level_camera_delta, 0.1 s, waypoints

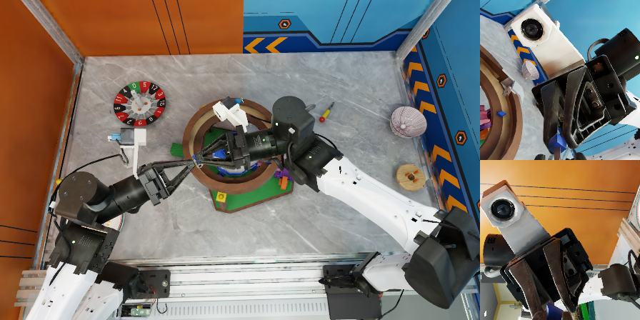R -71 523 205, -97 7 -22, 5 99 9, 9. L -101 523 190, 87 4 49, 30 -84 -46, 18. Camera 837, 0 93 36, 100 0 0

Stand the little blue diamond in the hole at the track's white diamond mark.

R500501499500500500491 L500502500499500500500
